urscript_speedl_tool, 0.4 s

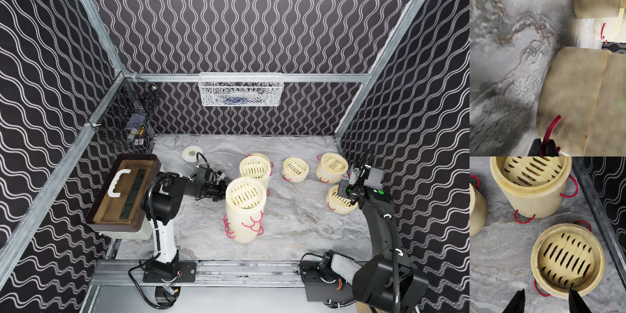R 471 730 399, 20 80 56, 94 -1 -33, 38. L -7 868 447, 88 47 8, 47 -88 7, 6. Camera 895, 0 79 62, 100 0 0

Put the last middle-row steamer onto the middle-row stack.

speedl(in_tool([-0.033, 0.128, 0.061, -0.21, 0.02, 0.27]), a=5) # right
rq_move(147) # right
speedl(in_tool([0.000, 0.000, 0.000, 0.00, 0.00, 0.00]), a=5) # left
rq_move(242) # left
